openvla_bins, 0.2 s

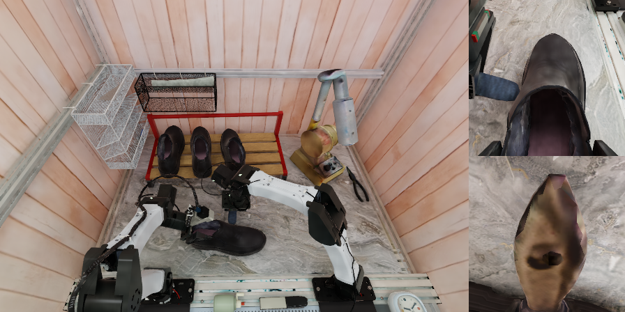R -6 203 856, -14 55 82, 99 5 14, 33. L -88 253 767, 84 35 42, 1 75 -66, 67. Camera 871, 1 -64 -77

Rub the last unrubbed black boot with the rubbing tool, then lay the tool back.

147 129 126 145 135 105 0 128 128 128 128 128 128 73
